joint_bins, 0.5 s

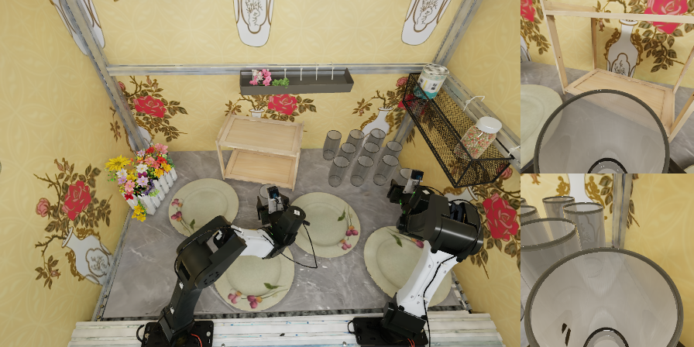R joints -24 119 48 57 -11 -3, 481 -492 76, 94 -23 -24, -24 -97 0, 66. L joints -53 117 62 32 -65 -25, 400 32 121, 95 25 -16, 26 -96 4, 66. Camera -125 61 887, 64 0 -77, -2 -100 -1

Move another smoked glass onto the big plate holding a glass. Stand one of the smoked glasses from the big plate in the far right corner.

129 131 128 132 130 128 70 128 130 127 134 128 131 71
